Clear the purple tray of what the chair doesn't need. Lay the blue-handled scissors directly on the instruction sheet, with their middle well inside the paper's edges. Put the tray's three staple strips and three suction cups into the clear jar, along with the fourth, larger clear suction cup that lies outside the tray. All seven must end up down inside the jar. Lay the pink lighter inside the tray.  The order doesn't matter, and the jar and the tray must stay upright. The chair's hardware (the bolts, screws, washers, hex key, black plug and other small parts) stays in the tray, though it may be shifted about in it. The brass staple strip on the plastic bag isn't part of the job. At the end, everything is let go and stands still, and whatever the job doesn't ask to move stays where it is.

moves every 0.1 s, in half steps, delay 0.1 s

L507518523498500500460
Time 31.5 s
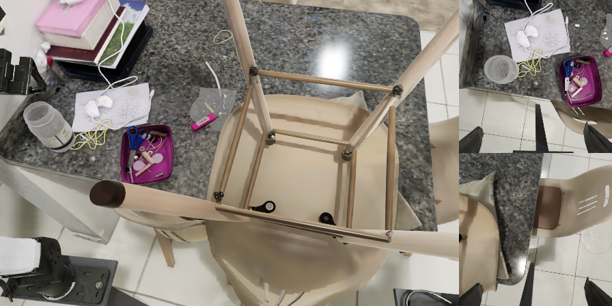C558 R619603330503587549600501492092 L399606355504589544600499493092

L514534547496502500460
L514534547494500501469
L516540548492500501487
L519538556496498500494
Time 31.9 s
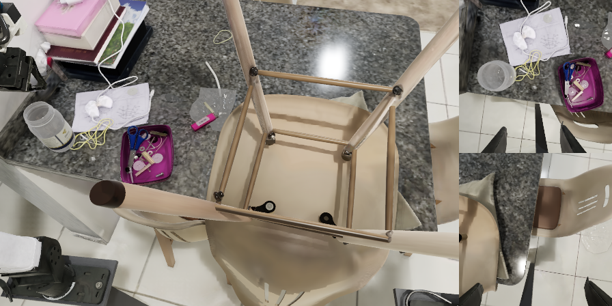C558 R619603330503587549600501492092 L401611361505591542600498491044

L522546566494500501500
L522552568492498501500
L522552568492498501500
L522546570494498501500
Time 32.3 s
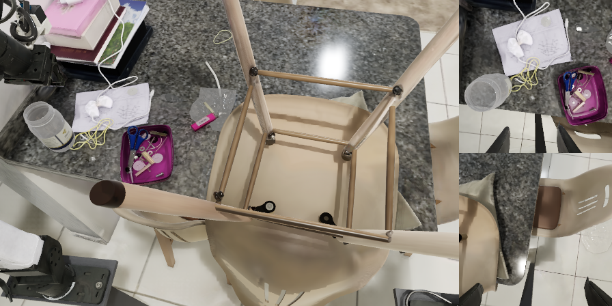C558 R619603330503587549600501492092 L404619371505593537599499490041

L523542572496498500500
L523534578500500502500
L524526580502500502500
L524524580502500502500
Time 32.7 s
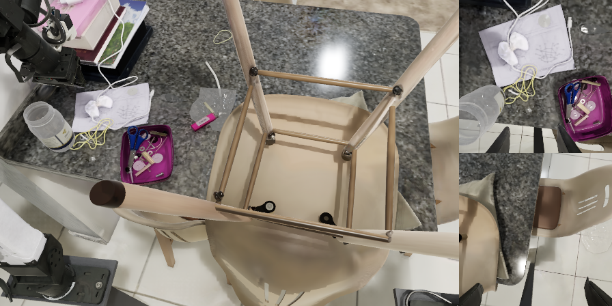C558 R619603330503587549600501492092 L408631381505595530599499489041

L524528582500500502500
L526530583500500502500
L526532583
L526532582504500500500
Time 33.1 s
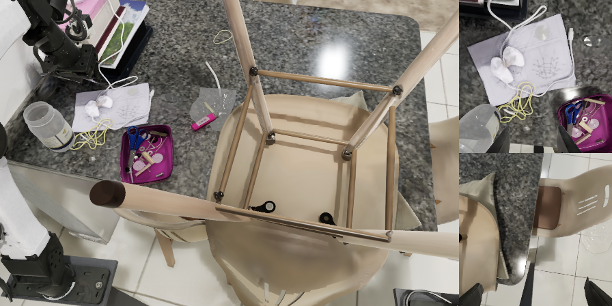C558 R619603330503587549600501492092 L411639392504597526599499488041

L526532582504500500500
L526534582
L528538579504500502500
L528538579502500502500
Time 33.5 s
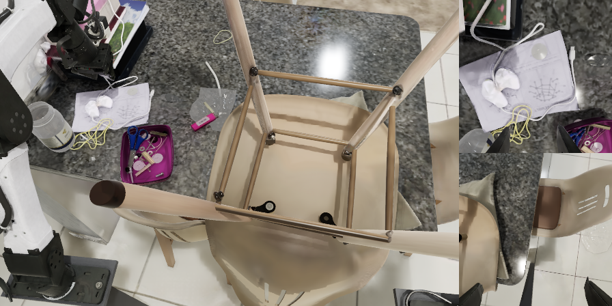C558 R619603330503587549600501492092 L414648404504597524599499487041

L527544575
L524548564502500500500
L521542554500500500500
L518530546
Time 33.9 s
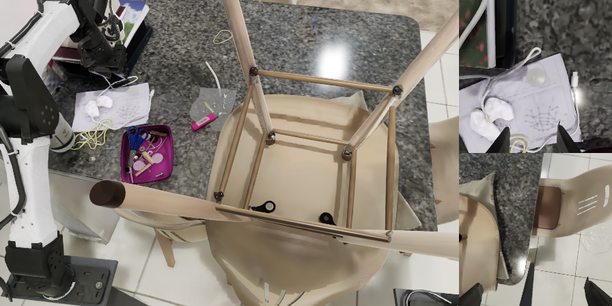C558 R619603330503587549600501492092 L417659414503598521599500486041

L516526536502500500500
L513522525
L512518519
L512516517502500500500
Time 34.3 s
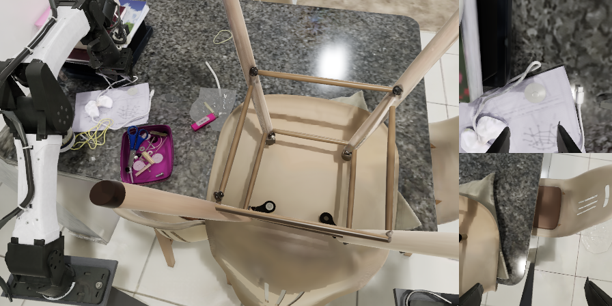C558 R619603330503587549600501492092 L418664418503598520599500486041

L512516515
L512520515
L512516515500500500500
L512512515
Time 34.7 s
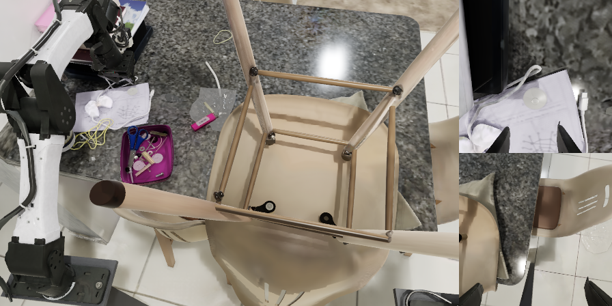C558 R619603330503587549600501492092 L418667418503598518599499486041

L512512515
L512506513
L512502513
L512502513
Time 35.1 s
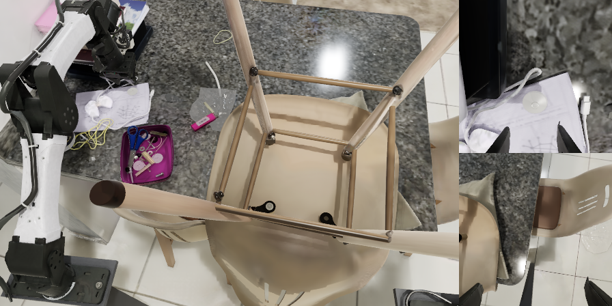C558 R619603330503587549600501492092 L418668418503598517599499486041

L510500513
L510500513
L510498513
L509498511
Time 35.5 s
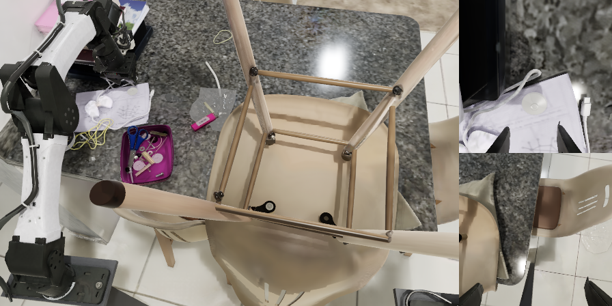C558 R619603330503587549600501492092 L419669419503598517599499485041

L505496507
L503496506
hold
hold
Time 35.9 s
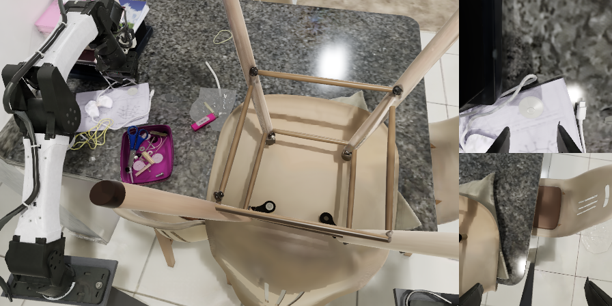C558 R619603330503587549600501492092 L420668420503598519599499485041

hold
hold
L493518495504492502500
L489532493508486501500
L487532473502484500500
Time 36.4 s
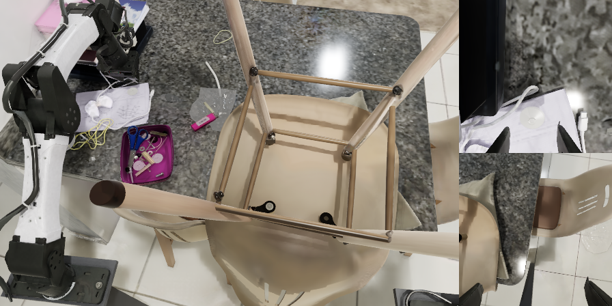C558 R619603330503587549600501492092 L419675422503597522599500488041

L489502477502488500500
L492486487506490499500
L493492491504494500500
L494492487
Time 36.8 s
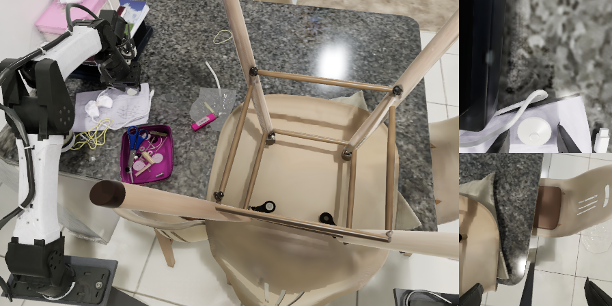C558 R619603330503587549600501492092 L418678421502597525600500493041

L494498487
L495502489
L495508489
L495514489
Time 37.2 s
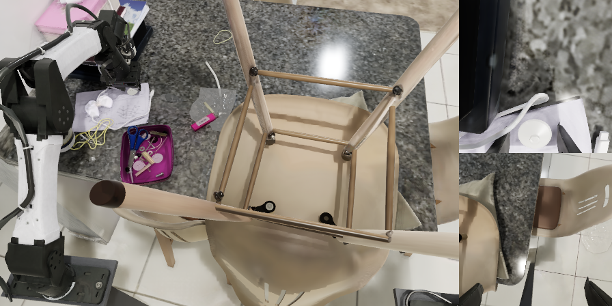C558 R619603330503587549600501492092 L418678422502597526600500494041

L494516487
L496516484
L494516483494498501500
L496516482494498501500
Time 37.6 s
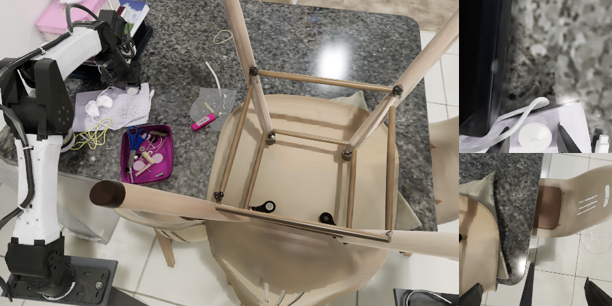C558 R619603330503587549600501492092 L418678422502596527600500494041

L494516483494498501500
L496516480492500501500
L496516482492500501500
L496516482494500501500
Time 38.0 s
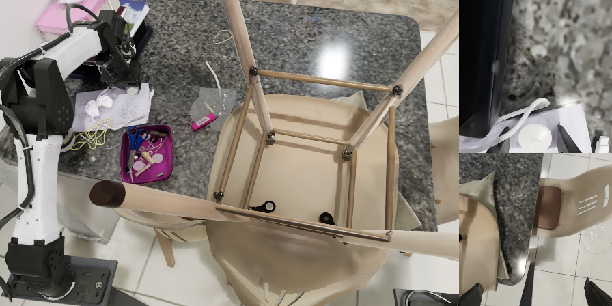C558 R619603330503587549600501492092 L418678423502596528600500494041

L496516482494500501500
L496512482492500501500
L496508482492500501500
L496508482492500501482
L496508484494500501482
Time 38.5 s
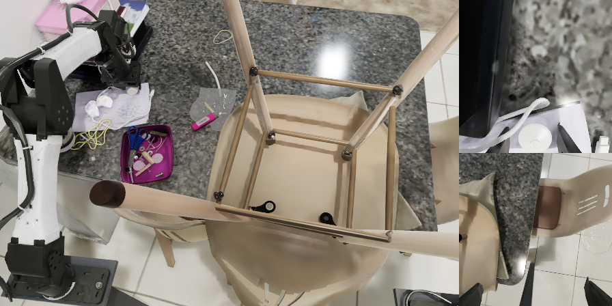C558 R619603330503587549600501492092 L418678423501596528600501495033

L496508484494500501491
L498508482492500499500
L498510482492500499500
L498508486
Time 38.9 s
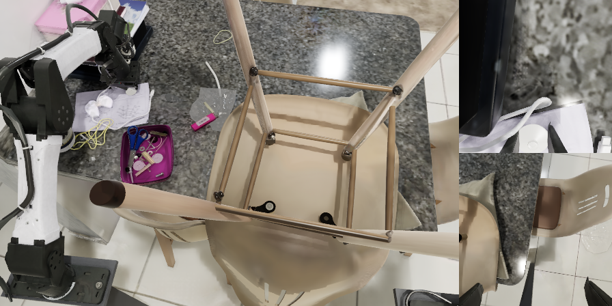C558 R619603330503587549600501492092 L418678422501596528600501495024

L501486492502500498500
L502466496508500499500
L502446498506500499500
L503422506508500499500
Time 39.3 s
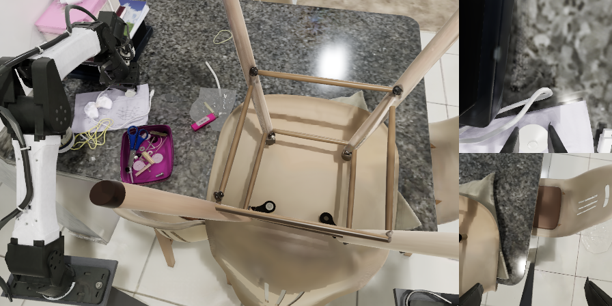C558 R619603330503587549600501492092 L418678420500597526600501495024

L504406514506500499500
L506392532508500499500
L507414541514500498500
L506462536512500499500
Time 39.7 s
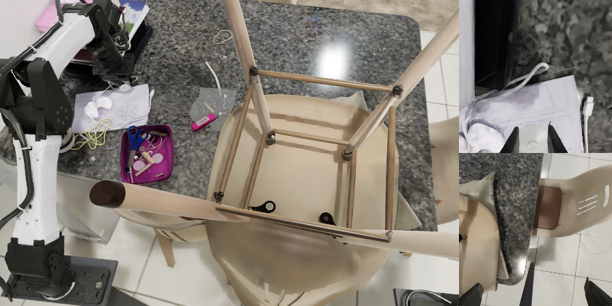C558 R619603330503587549600501492092 L417666418500598521600501495024

L504494520506500499500
L504496518506500499500
L504486520510500497500
L504482520510500497500
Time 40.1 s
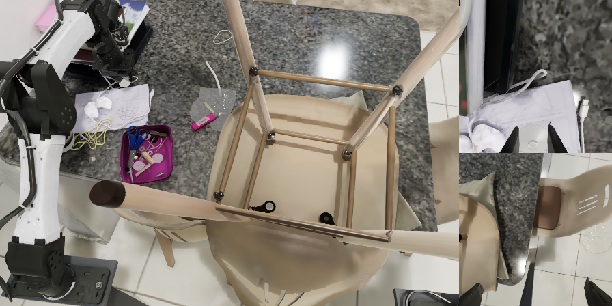C558 R619603330503587549600501492092 L418666419500598521600501495024

L504482518508500499500
L504486514506500499500
L503496506
L502506498
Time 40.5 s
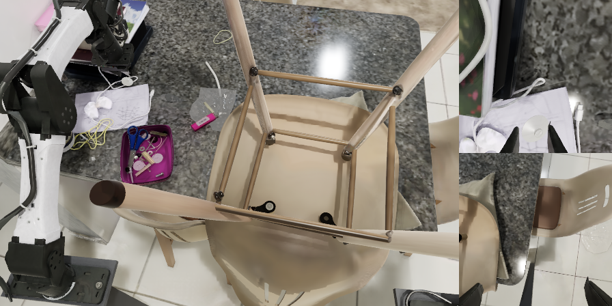C558 R619603330503587549600501492092 L418663422500597525600501495024

L502506498
hold
hold
hold
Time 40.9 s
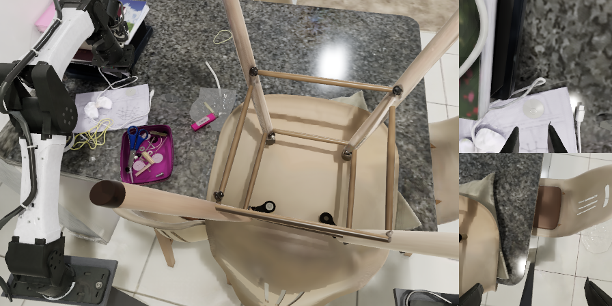C558 R619603330503587549600501492092 L418664422500597524600501495024

hold
hold
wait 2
L497514494496502500517
L497524492492504501517
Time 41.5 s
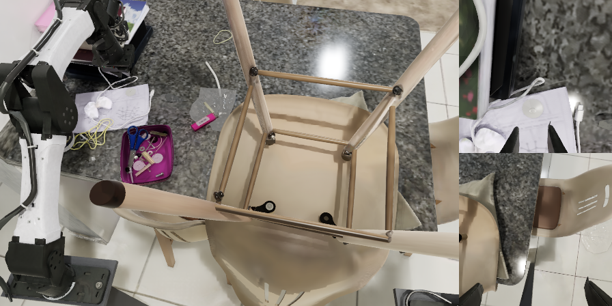C558 R619603330503587549600501492092 L418664422500597525600501495028

L497532488490504501508
L497528492492504499500
L497522492494504499500
L497520492494504499500
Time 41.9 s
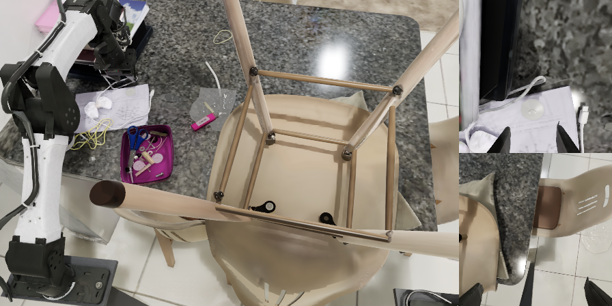C558 R619603330503587549600501492092 L418667421500598521600501495040

L495524491492506499500
L495528489490506499500
L495528491490506501500
L494518497494506501500
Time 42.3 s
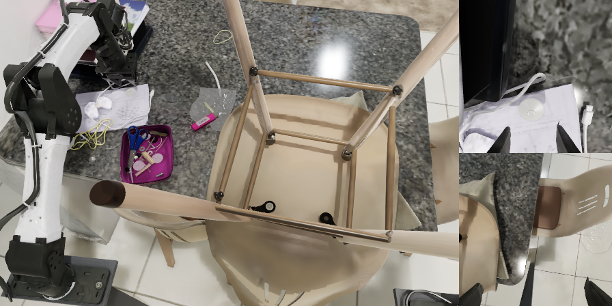C558 R619603330503587549600501492092 L418671419500599517600501494040

L494508501
L494500501
L494498501
L494498501
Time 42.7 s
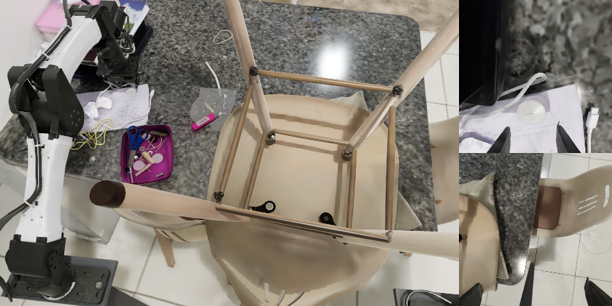C558 R619603330503587549600501492092 L418673419500599515600501493040

L494498501
L494498501
L496498500
hold
L496510500
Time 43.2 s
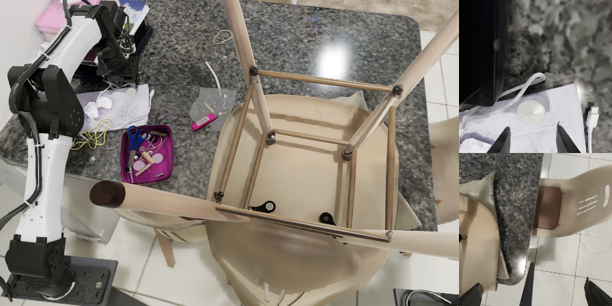C558 R619603330503587549600501492092 L418673419500599515600501491040

L494520499498500498500
L493528495
L493526493494500499500
L491528493494498501500
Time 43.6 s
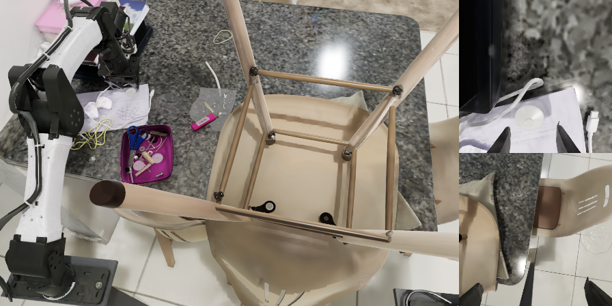C558 R619603330503587549600501492092 L419674419501599516599501490040

L491530495494498501500
L492536497494498501500
L492540497494498501500
L492536499
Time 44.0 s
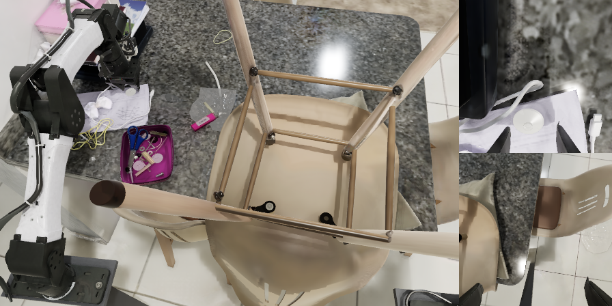C558 R619603330503587549600501492092 L419676419501599515599501489040

L492526497
L491522495
L491520495
L491518495
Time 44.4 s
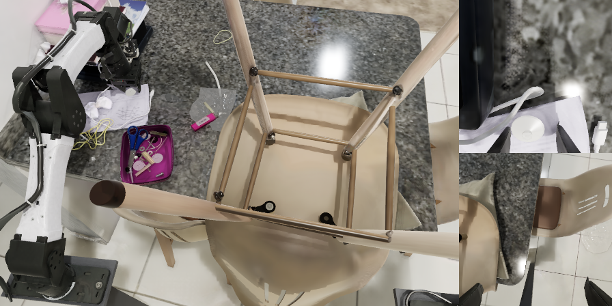C558 R619603330503587549600501492092 L419677420501599515599501489040

L491520495
L491518493
L491516493
L493514495
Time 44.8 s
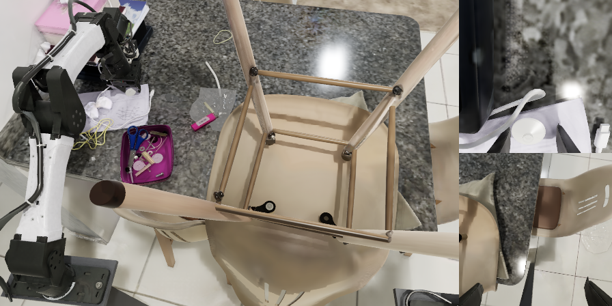C558 R619603330503587549600501492092 L419678420501599515599500489040

L493514495
L493512495
L493508495
L493506495
L493506495496498500482
L495504495498498500482
L495506495498498502490
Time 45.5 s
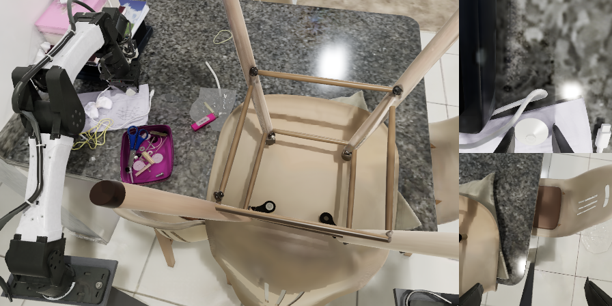C558 R619603330503587549600501492092 L418678420502599515600500490023

L501506494
L501506494
L503504494
L504484498502500500500
L504464502508500499500
L504442502510500499500
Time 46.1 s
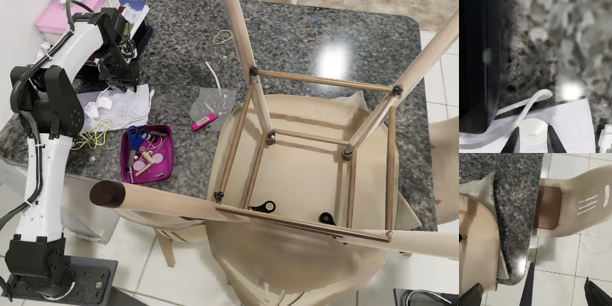C558 R619603330503587549600501492092 L418678420502599515600500490023

L504420502510500501500
L502404504512500501500
L504390514520500500500
L505396526526500499500
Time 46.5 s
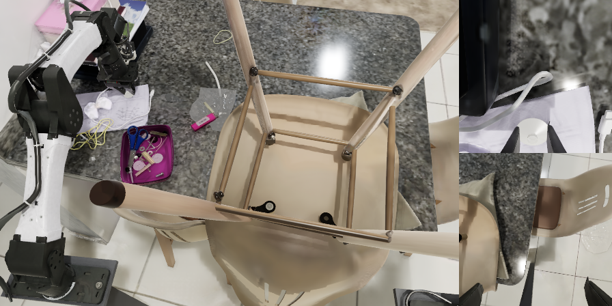C558 R619603330503587549600501492092 L417677417501599511600500490023

L507406521522500497500
L507408521522500497500
L507412521522500497500
L505412522522500499500
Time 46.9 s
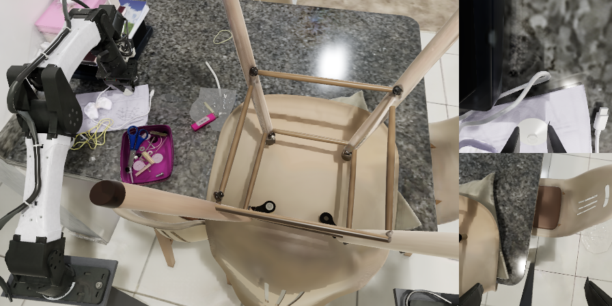C558 R619603330503587549600501492092 L417675418501599512600500490023

L504412520522500499500
L504418520520500500500
L506438515516500498500
L505470507508500499500
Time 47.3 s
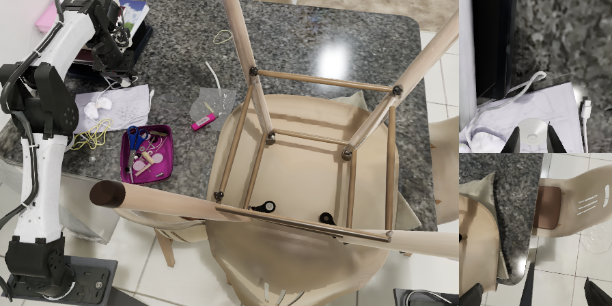C558 R619603330503587549600501492092 L418666420502598520600500490023

hold
L504514498
L504514498
L502514498
L502514498
L500512498
L500512498
L500512498
L500512498
L500512498
L500512498
L500512498
L500512498
L500510498
L500510498
L500510498
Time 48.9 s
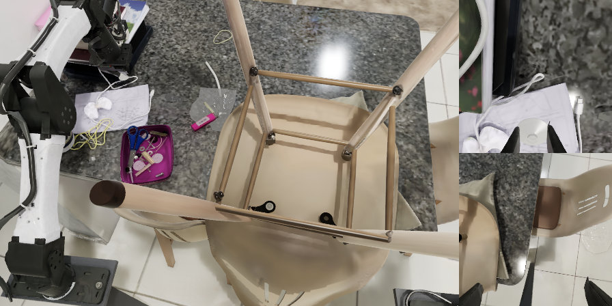C558 R619603330503587549600501492092 L418663421502597523600500491023

L500508498
L500504498
L500504498
hold
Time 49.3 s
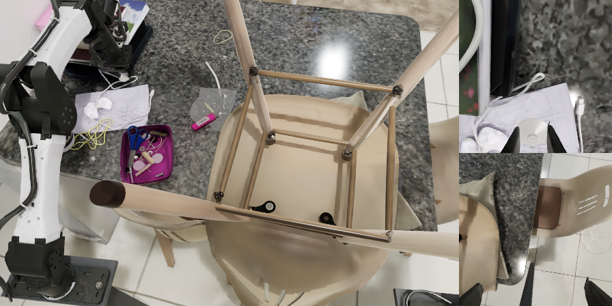C558 R619603330503587549600501492092 L418663420502597522600500491023

hold
hold
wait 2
L483476478
L466454456498502500500
